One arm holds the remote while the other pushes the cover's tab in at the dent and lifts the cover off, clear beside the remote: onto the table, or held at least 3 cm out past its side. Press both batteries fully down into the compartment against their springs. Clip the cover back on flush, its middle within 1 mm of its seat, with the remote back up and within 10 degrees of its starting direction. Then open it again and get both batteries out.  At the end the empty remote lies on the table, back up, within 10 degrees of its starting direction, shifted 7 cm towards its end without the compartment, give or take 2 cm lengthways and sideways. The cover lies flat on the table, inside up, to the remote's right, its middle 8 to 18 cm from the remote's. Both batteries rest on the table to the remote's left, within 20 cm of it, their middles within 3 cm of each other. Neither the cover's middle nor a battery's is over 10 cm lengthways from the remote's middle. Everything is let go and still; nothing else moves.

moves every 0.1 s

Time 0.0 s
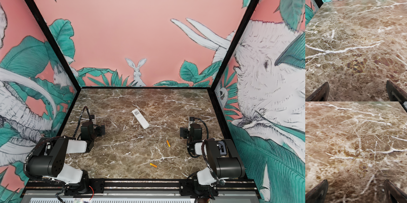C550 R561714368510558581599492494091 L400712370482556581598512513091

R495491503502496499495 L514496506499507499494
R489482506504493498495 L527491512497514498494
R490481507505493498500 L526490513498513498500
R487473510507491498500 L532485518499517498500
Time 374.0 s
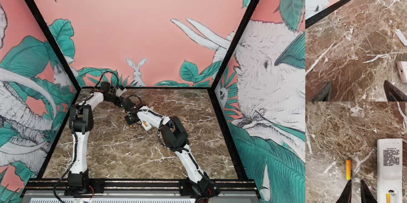C550 R463708379475591533583503555015 L444710421567567533558481421083

R523463507510498516500 L515455493511499499500
R521463506512497518500 L519438498516499499500
R522469501510496516500 L517438499516499499500
R518470502510495515500 L521451492514498500500
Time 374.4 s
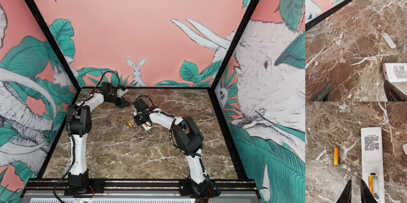C550 R475704378466587537583509555015 L449703417568564535556485419083

R515471505510495515500 L524467484510497500500
R513475503509495513500 L525477480508497500500
R507487502505496509500 L528476481508497500500
R500497503503496506500 L528472482510496500500
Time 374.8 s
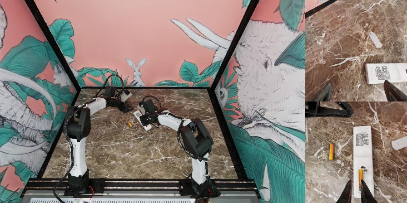C550 R481702378459582540582514556015 L457704406568565533555484418083

R497504503501496504500 L525470485511496499500
R497504501501497503500 L526469484511496499500
R497502501501497502500 L527470485511496498500
R497500502 L525472486510495499500
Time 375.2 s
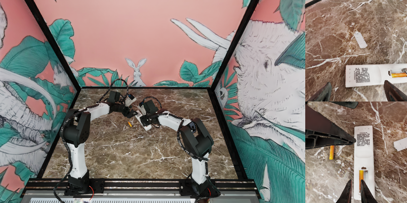C550 R481703377458582539581515557015 L466704395568565533555484418083

R497508502499498500500 L517472496510495499500
R498516501497498499500 L508471506510495498500
R498515501498498500500 L501478513509495499500
R498509501 L498486512507495500500
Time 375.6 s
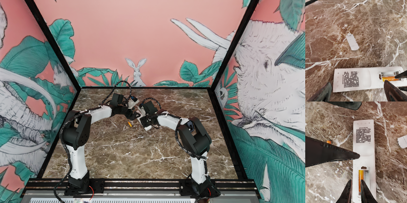C550 R481708377459584537581515557015 L470703393568565534555485418083

R497500502 L499490510505496500500
R497498503 L499494509504496500500
R498499502 L499496509504496500500
R498499502 L499499509503496501500
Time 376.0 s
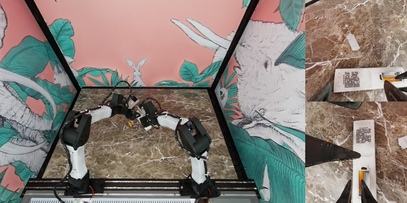C550 R481708377459583537581515557015 L470703393568564534555485418083

R498499502 L499502508502496501500
R498499502 L499504508502497501500
R498499502 L499504508502497501500
R498499502 L499500508503497501500
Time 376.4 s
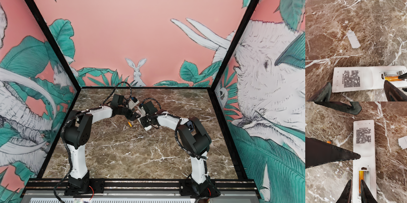C550 R481708377459583537581515557015 L470706393568566533556484418083

R498499502 L499497509504497501500
R498499502 L499494509504497500500
R498499501 L499494509504497500500
L499494509504497500500
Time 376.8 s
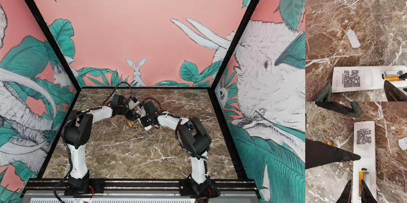C550 R481707377458583537580515558015 L470707392568566533556484418083

L499494509504497501500
L499494509504497501500
L499495508504497500500
L500495508504497500500
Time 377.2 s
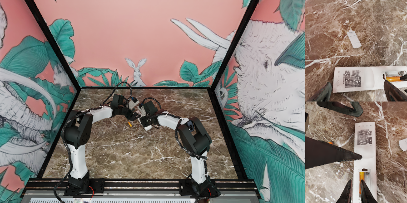C550 R481707377457582537580516558015 L470706393567566534556485419083

L500495507503497500500
L499496506503497501500
L499496506503498501500
L500496505503498501500
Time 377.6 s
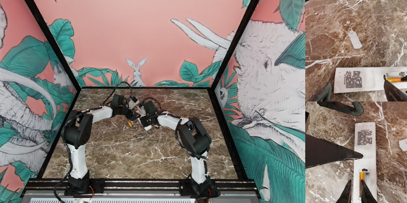C550 R481707377457582537580516558015 L469706393567565535557485419083

L500495505502498500500
L500495505502498500500
L500496505502498500500
L500495505503498500500
L500495505503498500500
L500495505503498500500
L500495505502498500500
R501505500499500499515 L500492511506498500500
R502510499498500498515 L501489516509498499500
R502509499498500498508 L501495514508498500500
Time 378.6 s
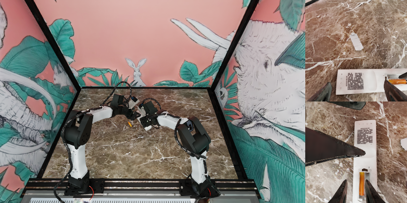C550 R481709377458583536580516558030 L470705395567564537557487419083

R502505499 L500502511505498500500
L499510507502498501500
L499514504499499502500
L498515502
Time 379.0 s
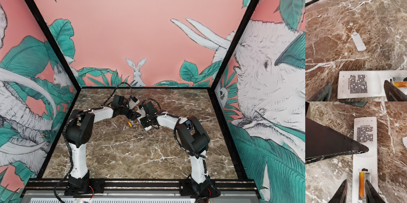C550 R481710377458584535580515558030 L470709396567564537557488419083

L498514502499499502500
L499508503
L499507503500499502500
L499507503
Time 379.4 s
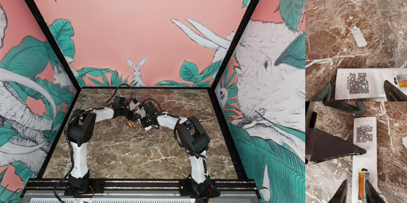C550 R481710377458584535580515558030 L470712395566566536557486419083

L499508503500499501500
L499506503
L498505502500499502500
L497505501500499502500
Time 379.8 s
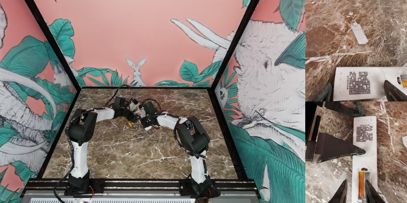C550 R481710377458584535580515558030 L469714395566567535558485420083

L497506500499498502500
R500498501 L497506500
R499498501 L497505500
R499498501 L497505501
R499497501 L497505501
R499497501 L497505500
R499497501 L497505501
R499497501 L497505501
R499497501 L497505501
R499497502 L497505501
R499497501 L497505501
R499497501 L497505501
R499497502 L498504500
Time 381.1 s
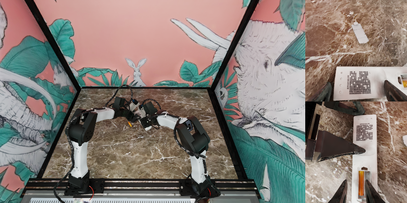C550 R481711377459584535580515558030 L469715395565567535558485420083

R499497502 L498504500
R499497501 L498504500
R499497501 L498504500
R499497502 L498504499
R499497502 L498504499
R499497502 L499504499499500502495
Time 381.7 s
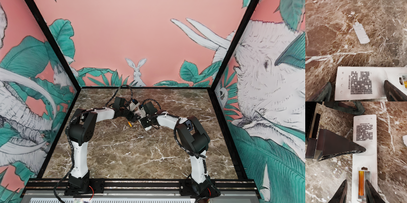C550 R481711377459584535580515558030 L469715395565567536559486421083

R499497501 L499504499499500502495
R499497501 L499504499499500501495
R499497502 L499504498499500501495
R499497502 L499504498499500501495
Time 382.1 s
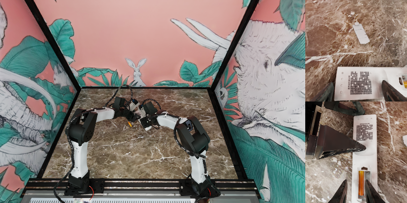C550 R481711377459584535580515558030 L469715395565567536559485420076

R499497501 L498504499499500502495
R499497501 L498504499499500502495
R499497502 L498504499499500502495
R499497502 L498504499499500502495
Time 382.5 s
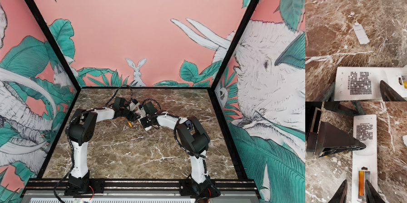C550 R481711377459584535580515558030 L469715395565567536559485421071

R499497501 L498504498499500502495
R499497502 L499504498500501502495
R499497502 L499504498500501502495
R499497501 L499505497
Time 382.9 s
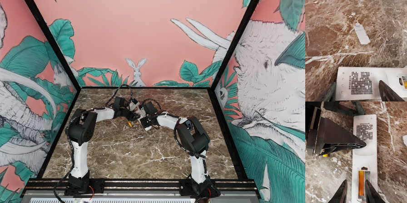C550 R481711377459584535580515558030 L469714396565567536559485421068

R499497501 L499505497
R499497501 L499505497500501502509
R499497501 L499505497
R499497502 L499504498
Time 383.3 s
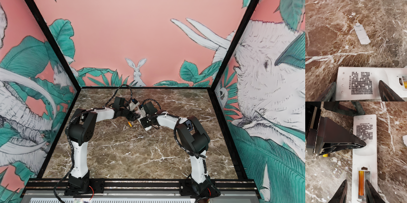C550 R481711377459584535580515558030 L469714396565567536559485421067

R499497501 L499505497
R499497501 L499505497
R499497501 L499505497
R499497502 L499504497
R499498501 L499505497
R499497501 L499505497
R499497502 L499505498
R499497501 L499504498
R499497501 L499504498
R499498501 L499505498
R499501501 L499502499
R499505501500500500500 L500500500500500500500
R500508501499500499500
R500511500
R500512500
R500515500498500498500
R501518499497500498500
R501518499497500498500
R500514500
R500511500
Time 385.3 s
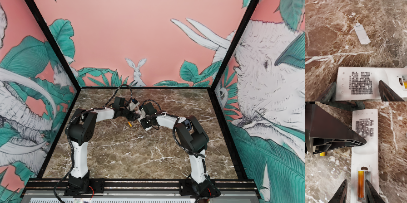C550 R481713376460585533580515558030 L469714396565567536559485421067

R500509500
R500509500
R500509500
R500509500
R500509500
R500508501
R499505501
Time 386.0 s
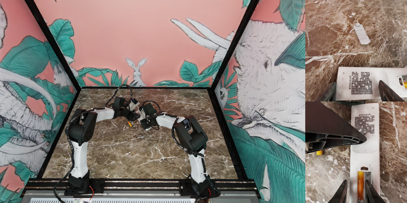C550 R482715376461586532580515558030 L469714396565567536559485421067

R499501501
hold
hold
hold
R499500502
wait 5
R499499502501500501495
R499498502501500501495
R499498501501499501492
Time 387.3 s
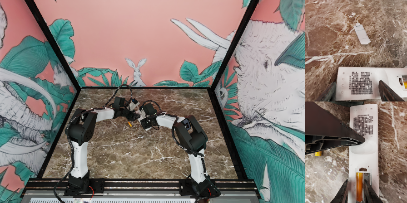C550 R482715377460586532580515557025 L469714396565567536559485421067

R499498499500499500493
R499498499500499500494
R499498499500499500495
R499498499500499500506
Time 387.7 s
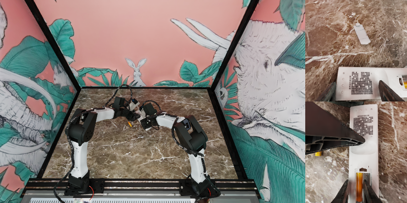C550 R482715377460586532580515557024 L469714396565567536559485421067

R499498499
R499498499
R499498499
R499498499
R499498499
R499498499
R499498499
